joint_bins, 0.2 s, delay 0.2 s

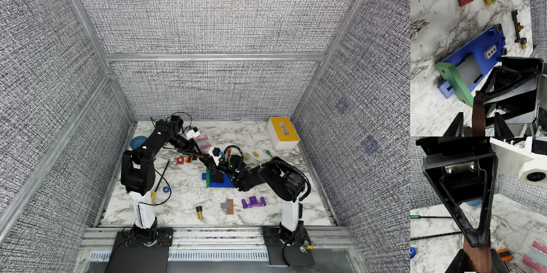R joints 41 114 44 70 -22 1, 333 69 160, 46 89 0, 89 -46 -1, 25. L joints -14 112 96 -69 46 8, 345 93 175, -12 -72 -69, -35 -62 70, 30. Camera -138 52 897, 64 0 -77, 0 -100 -1

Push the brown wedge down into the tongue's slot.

128 128 128 128 128 128 0 128 127 127 129 127 127 0
